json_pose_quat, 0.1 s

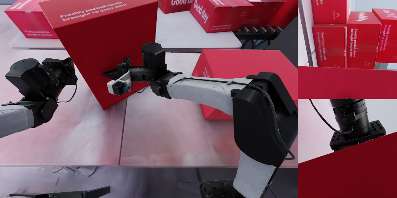R 396 121 227, 13 99 -11, 36 6 93, 0. L 477 273 228, 99 -4 -10, 10 0 99, 0. Camera 69 -4 555, 54 -6 -84, -6 -100 3
{"right": {"position": [0.396, 0.121, 0.227], "rotation": [0.075, -0.178, -0.723, -0.664], "gripper": 0.000}, "left": {"position": [0.477, 0.273, 0.228], "rotation": [0.484, 0.535, 0.515, 0.463], "gripper": 0.000}}

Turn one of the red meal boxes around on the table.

{"right": {"position": [0.422, 0.133, 0.226], "rotation": [0.015, -0.208, -0.710, -0.673]}, "left": {"position": [0.496, 0.241, 0.233], "rotation": [0.544, 0.575, 0.459, 0.403]}}
